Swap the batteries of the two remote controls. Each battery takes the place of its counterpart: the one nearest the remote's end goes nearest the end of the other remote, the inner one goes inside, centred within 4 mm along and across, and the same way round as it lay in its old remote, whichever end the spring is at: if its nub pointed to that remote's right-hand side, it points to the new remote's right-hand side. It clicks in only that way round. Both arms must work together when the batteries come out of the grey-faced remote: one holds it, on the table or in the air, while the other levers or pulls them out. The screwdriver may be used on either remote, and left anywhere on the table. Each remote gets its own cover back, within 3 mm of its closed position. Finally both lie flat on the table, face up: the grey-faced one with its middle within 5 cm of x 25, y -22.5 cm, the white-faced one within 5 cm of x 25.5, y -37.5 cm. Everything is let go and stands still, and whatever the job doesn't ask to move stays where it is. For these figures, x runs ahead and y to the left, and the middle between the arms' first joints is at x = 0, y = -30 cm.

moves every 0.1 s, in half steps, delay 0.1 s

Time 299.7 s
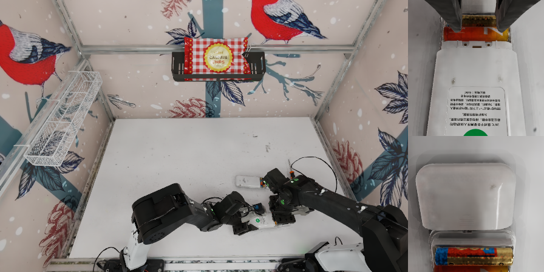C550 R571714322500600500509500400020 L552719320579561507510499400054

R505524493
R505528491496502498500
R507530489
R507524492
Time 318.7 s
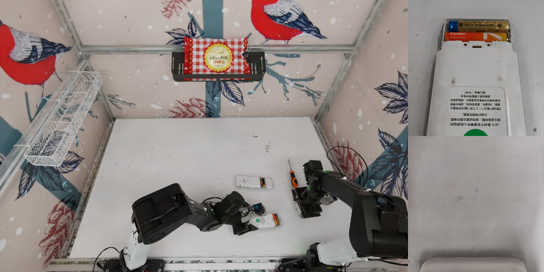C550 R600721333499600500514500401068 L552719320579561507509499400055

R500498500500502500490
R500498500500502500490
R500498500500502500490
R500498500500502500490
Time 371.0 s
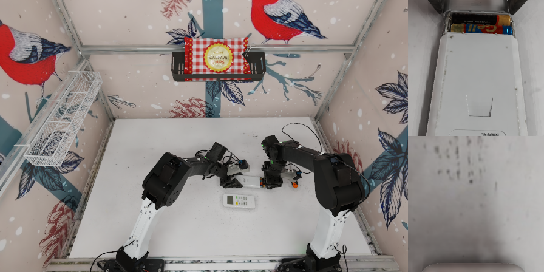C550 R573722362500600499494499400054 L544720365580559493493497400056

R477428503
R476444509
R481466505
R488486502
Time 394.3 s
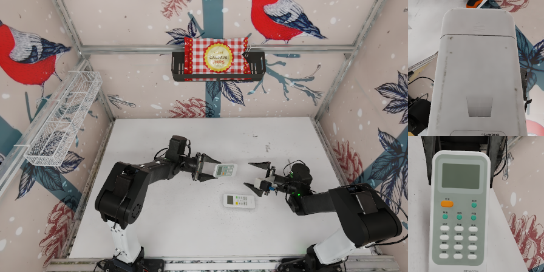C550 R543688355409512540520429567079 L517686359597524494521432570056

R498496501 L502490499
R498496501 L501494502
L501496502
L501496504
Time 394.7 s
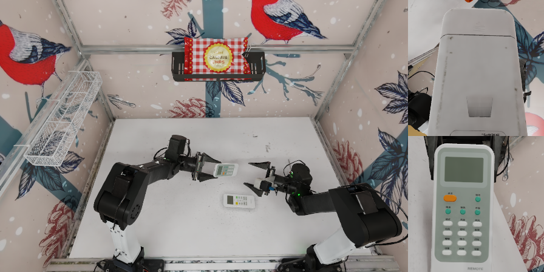C550 R543688355409512540520429567079 L517685358597522492521431569056

L501498504
R477506510498500501507 L501496504
R455516518498500501507 L501498504
R441522526496504501506 L501498504
R446520532496510501500 L501498504
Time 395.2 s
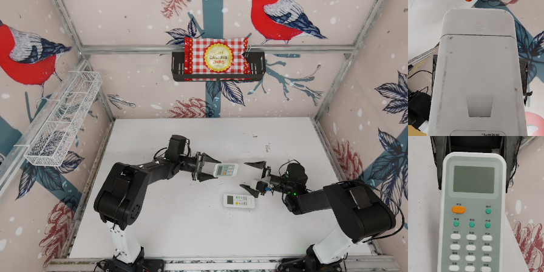C550 R536691355407513536517429569087 L517685358597522492521431569056

R466508532497512502500 L501498504
R476504534498514504500 L501498504
R480504533497514502500 L501498504
R480504529498512501500 L501498504
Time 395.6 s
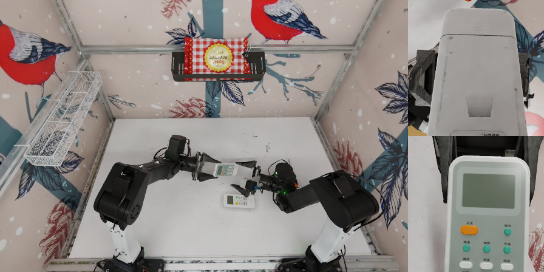C550 R529693358408513537518430569088 L517685358597522492521431569056

R486502524498510501500
R490502523498510501496
R492502522497510502500
R489502521497508502500
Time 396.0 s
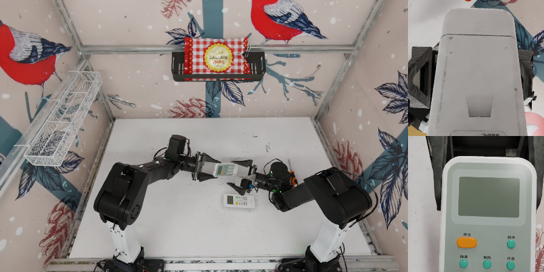C550 R526693360408513538518429568085 L517685358597522492521431569056

R488502520497508502500
R488502520498508501500
R492500519498508501500
R498500517498508501500
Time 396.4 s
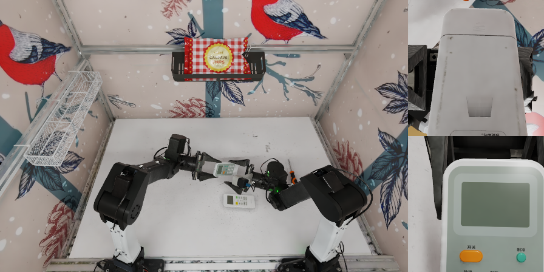C550 R524693360408512538519429568085 L517684358597522492521430568056

R502500516496508501500
R503502513496508501500
R504502512496508501500
R504502512496506501500
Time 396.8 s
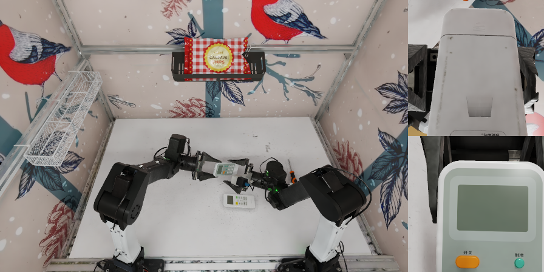C550 R524693361408512538519429568085 L517684358597522492521430568056

R504502512496506501500
R503502510496506501500
R503504510496506501500
R503504510496506501500
R503504510496506501500
R503504510496506501500
R503504510496506501500
R505502509497506500500
R503500508
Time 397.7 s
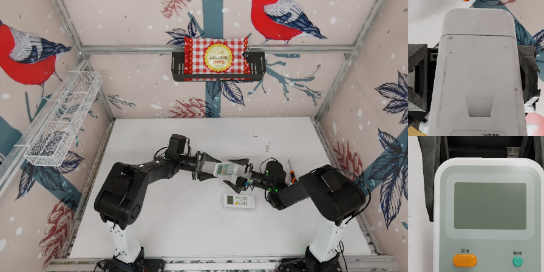C550 R524693362409512539520430568085 L517684358597522492521430568056

R502498506
R502498503
hold
hold
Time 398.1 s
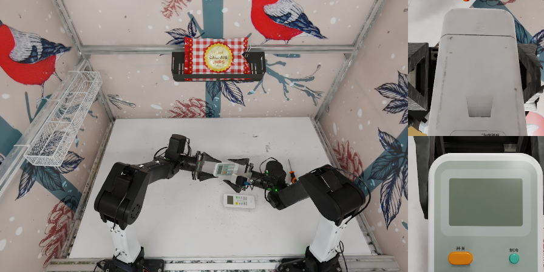C550 R524693362409512540521430568085 L517684358597522492521430568056

hold
R501500502500502500460
R501500502500500500460
R501498502500500500476
R499502496497498500487
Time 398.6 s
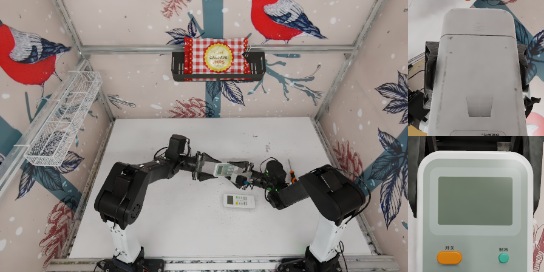C550 R524693363410512542522429567055 L517685358597522492521431569056

R499504496497498500487
R499502496497498500487
R499502496
R499504496
R499502496
R499502496
R499504496
R499504496
R499504496
R499502496
R499502496
R499502496
R499502496
R499504496
R499504496
R499504496
R499502496
R499502496
R499502496
R499504496
R499502496
R499502496
R499502496
R499502496
R499502496
R499504496
R499504496
R499504496 L500500500500498500529
R499502496 L500500500500498500530
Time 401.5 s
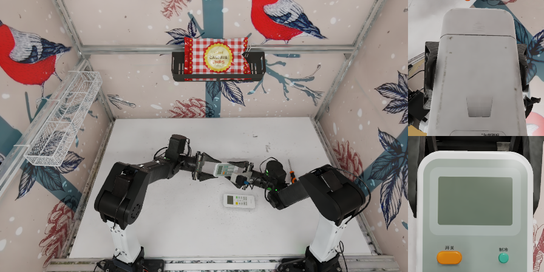C550 R524693363410512541522430568055 L517684359597522492521430568063

R500500497 L499502498498500501520
R500492500 L498510491490500503500
R500490500507500502490 L497510490488500504500
R500490500508500501490 L497510490488500504500
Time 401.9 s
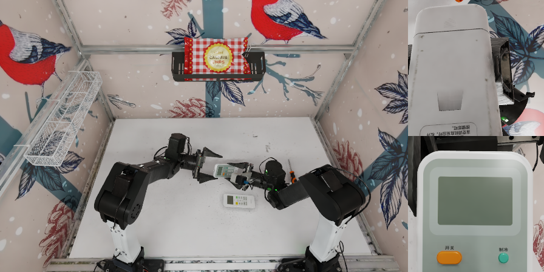C550 R524695363410514541521433571055 L517683360598521494520426565083

R500490500508500501490 L497510490488500504500
R500490500508500501490 L497510490488500504500
R500490500508500501490 L468504492488500504500
R500490500508500501490 L438498493488500504500
R500488500508500501490 L417490495490500503500
R493492495500506497490 L411484491488502502500
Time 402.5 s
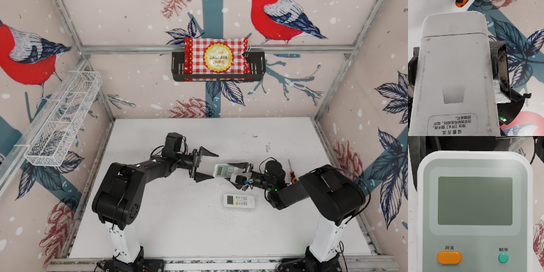C550 R524695362410515541521433571055 L510682362597523498519426565083

R486498488491512495490 L415486480487504500500
R482500486483516491490 L420490474483504498500
R485504491477522490490 L419492475482498496500
R490512497473528488490 L420492479479492493500
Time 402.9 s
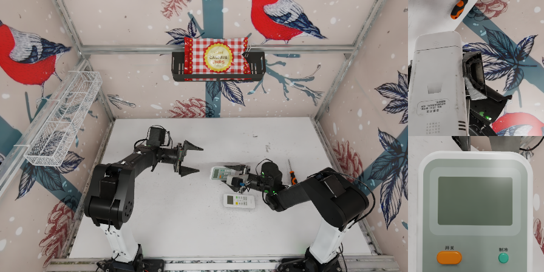C550 R520694359410519540520435574055 L497679366597524502518425563083

R494518499472530487490 L424492484479488493500
R494520499470530485490 L424486488481486492500
R494516502470532485490 L427478494484484490500
R491510505472532487490 L429476497484484490500
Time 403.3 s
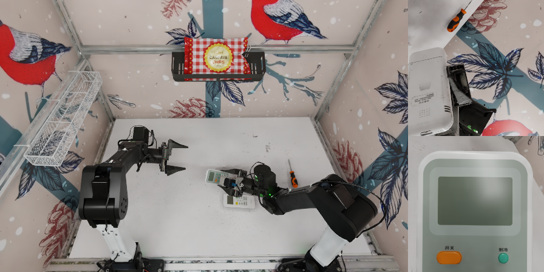C550 R517698354417534544522447582056 L481678369596526513511426566083

R488502507473532488490 L428476499484482490500
R489498509474532490490 L429474500486482488500
R491498507476532489490 L429476500484482487500
R489498506476532489490 L430478502483482485500
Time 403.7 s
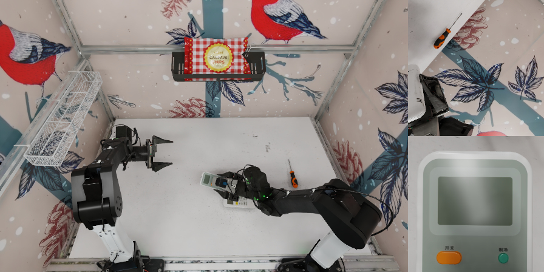C550 R513701351425547546527458586056 L467675373593526525503425566083

R488498504476532489490 L430480505483482485500
R489494506477532490490 L433486505482482484500
R487496503471534490490 L460496498481488482500
R483498498467536488490 L488506489481496482500
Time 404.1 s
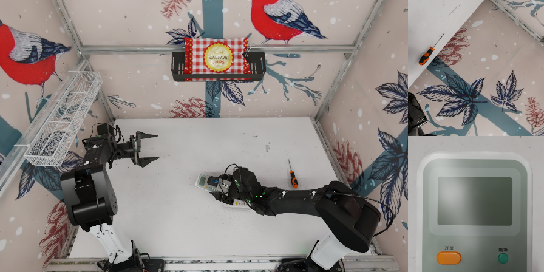C550 R510703349433558546534468589056 L454671376589526537496423564083

R479502493465538485490 L509508485479502481500
R479514489459540481490 L512508486481502482500
R484530487457540478490 L513508484481502482500
R490538485455540475490 L513508484481502482500
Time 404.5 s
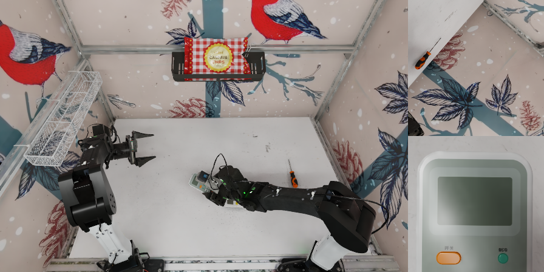C550 R503701346441568544543480588056 L453671376589526538495424564083

R494538482456540474490 L513508484481502482500
R491534479456540474490 L513508484481502482500
R495550481463534476490 L513508484481504482500
R503562485469530481490 L513508484481504482500
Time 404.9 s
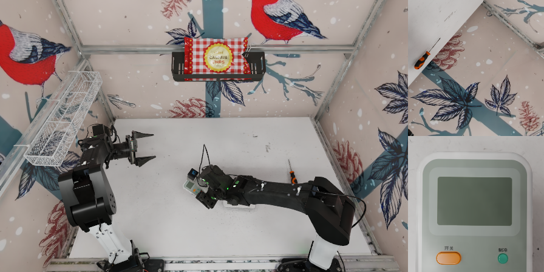C550 R497705342455583533555497583056 L453671377589526538495424565083

R513568490478524482490 L513508484481504482500
R513558497487516487490 L513508484482502484500
R505540506495510494490 L513506487484502482500
R499526511502506499490 L513506487484502482500
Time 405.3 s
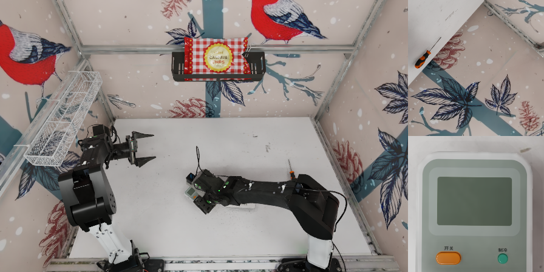C550 R499715339464590527562501579056 L453671376589526538494424565083

R497526512504506499490 L513508484482502484500
R499528511504504499490 L513508484482504484500
R503528510 L514508482481504482500
R506528508 L512508483482504484500
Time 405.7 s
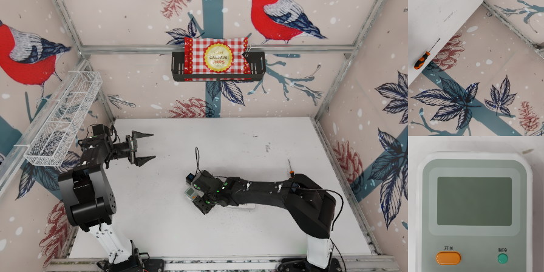C550 R498717340463589527563502578056 L453671376589526538495424565083

R506530508 L513508484482502484500
R506532508 L513508487482502484500
R506530508502504496490 L513506487482502484500
R506524508502504496490 L513508484482502484500
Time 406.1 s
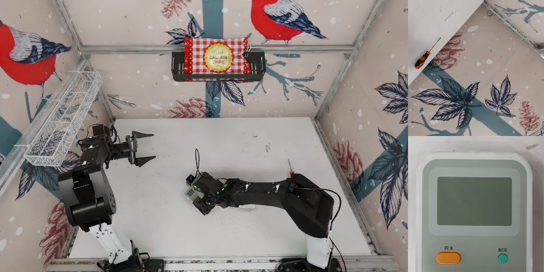C550 R498719340464589527563502578056 L453671376589526538494424565083

R506518508 L513508484482502484500
R506516508 L513508484482502484500
R506516508 L512508483482502484500
R508516507 L512508483482504484500
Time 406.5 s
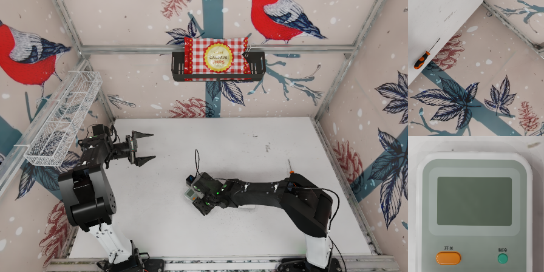C550 R498719340463589527563502578056 L453671377589526538494424565083

R508516507503502495490 L514508482482504484500
R508516507503502495490 L515508483482504484500
R508516507503502495490 L513508484482502484500
R508516507 L512508486482502484500
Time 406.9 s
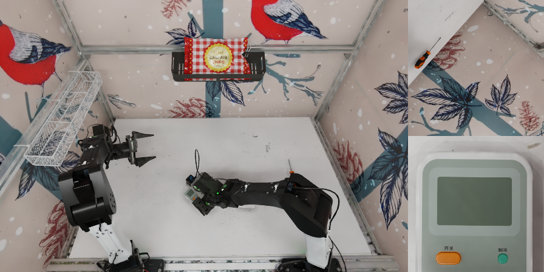C550 R498719340463589528563502578056 L453671376589526537495424565083

R508516507503502495490 L512508486482502484500
R507514505 L513508484482502484500
R507510505 L513508484482502484500
R504504502 L513508484482502484500
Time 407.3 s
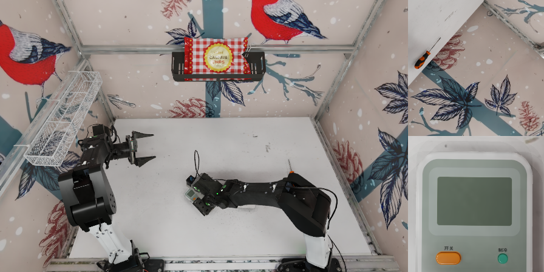C550 R498721340465589528564500577056 L453671376589526538494424565083

L513508484482504484500
L513508484482504484500
L512508483482504484500
L512508486482502484500
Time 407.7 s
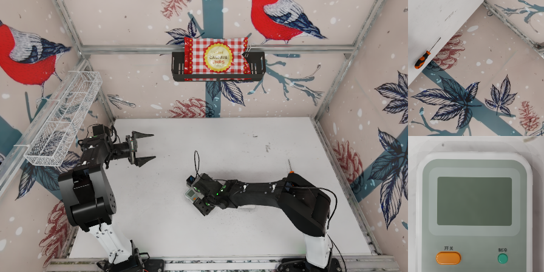C550 R498721340465589529564500577056 L453671376589526537495424565083

L512508486482502484500
L513508487482502484500
L513508487482502484500
L513508484482502484500
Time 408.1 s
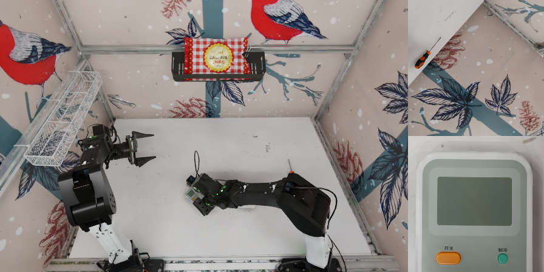C550 R498721340465589529564500577056 L453671376589526538495424565083

L512508486482502484500
L513508484482502484500
L513508484482504484500
L513508484482504484500
R502502499499500498525 L513508484482502484500
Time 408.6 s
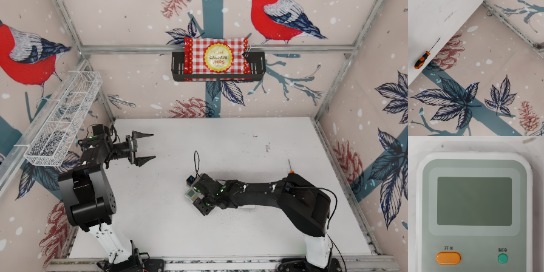C550 R498721340465589529564500577056 L453671376589526538495424565083

R500502500499500498525 L512508486482502484500
R502502499499500498518 L512508486482502484500
L513508484482502484500
R508464491 L513508484482504484500
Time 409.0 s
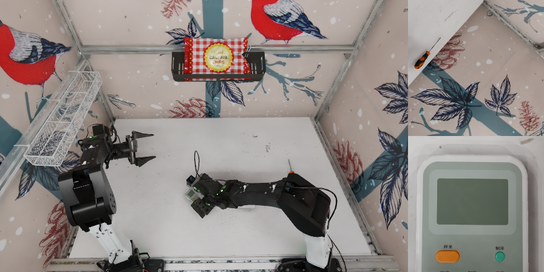C550 R498721341465589530564499577079 L453671377589526538494424565083

R518426484 L513508484482504484500
R525392477 L513508484482502484500
R524360476 L512508486482502484500
R524352476 L512508486482502484500
R530358474 L513508484482502484500
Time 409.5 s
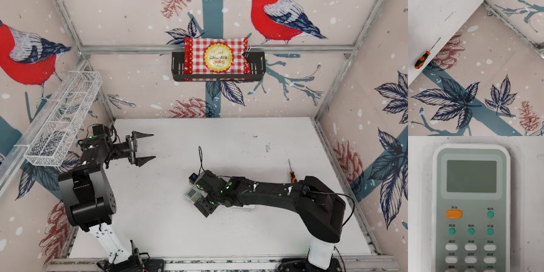C550 R502706337466589530563498577079 L453671376589526538495424565083

R525404477 L513508484482504484500
R519446485 L513508484482502484500
R511476491 L513508484482502484500
R503482495 L513508484482502484500
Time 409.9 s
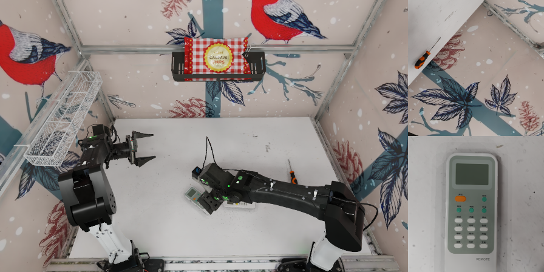C550 R505696335466589530563498578079 L453671376589526538494424565083

R499478498 L512508483482504484500
R496476501 L512508483482504484500
R493476501499502506500 L515508483482504484500
R493476501499502506500 L514508486482502484500
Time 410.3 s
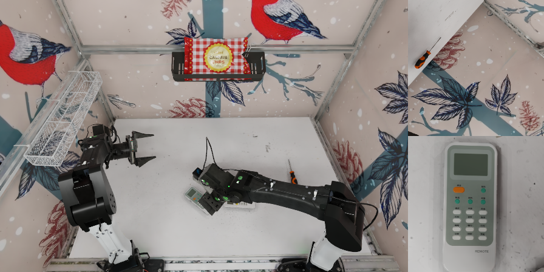C550 R506697334468590529563498578079 L453671376589526537495424565083

R493476501499502506500 L512508486482502484500
R493476501499502506500 L512508486482502484500
R493476501499502506500 L513508484482502484500
R491476502501502507500 L513508484482502484500
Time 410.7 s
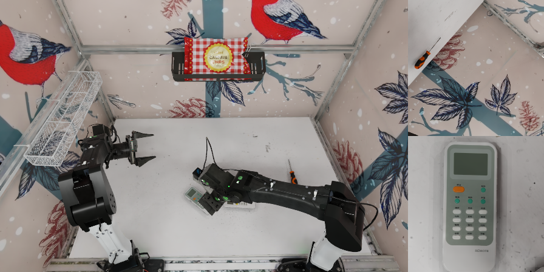C550 R506697334468590529563498577079 L453671376589526538495424565083

R491476502501500507500 L513508484482502484500
R493480501 L512510483482502484500
R493480501 L512510483481504482500
R494480502 L514510482481504482500
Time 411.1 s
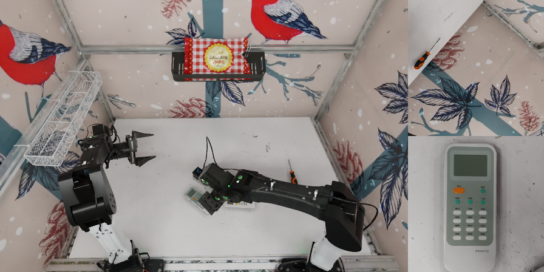C550 R506696335468590529564498577079 L453671377589526538495424565083

R493480501 L515508483481504482500
R493480501 L514508486482502484500
R493480501 L512508486482502484500
R493480501 L512508486482502484500
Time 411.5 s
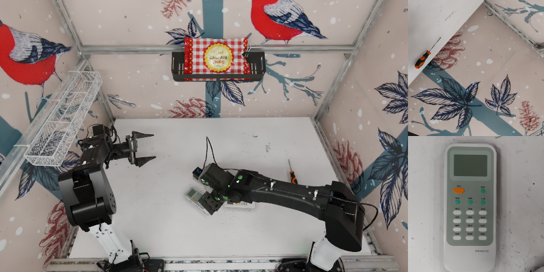C550 R506696335468590529564498577079 L453671376589526537495424565083

R493480501 L513508484482502484500
R496482501 L513508484482504484500
R497486500 L513508484482502484500
R498492501 L513508484482502484500
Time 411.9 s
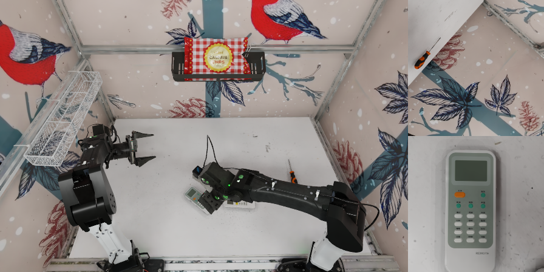C550 R506694335466589530564499577079 L453671376589526538495424565083

R500498500 L513508484482502484500
L512508483482502484500
L512508483482504484500
L514508482482504484500
